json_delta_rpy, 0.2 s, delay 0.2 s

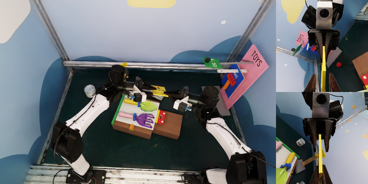R 325 -88 324, 24 97 2, 55 -16 82, 3. L 332 -26 334, -3 -99 -14, -56 13 -82, 24. Camera -100 17 963, 56 4 -83, 4 -100 -1

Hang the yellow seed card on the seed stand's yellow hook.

{"right": {"position": {"x": -0.6, "y": 1.5, "z": -0.6}, "rotation": {"roll": 0.0, "pitch": 0.0, "yaw": 0.2}, "grip": 0.27}, "left": {"position": {"x": -0.1, "y": 0.1, "z": -0.5}, "rotation": {"roll": 0.1, "pitch": -0.4, "yaw": 0.4}, "grip": 0.00}}
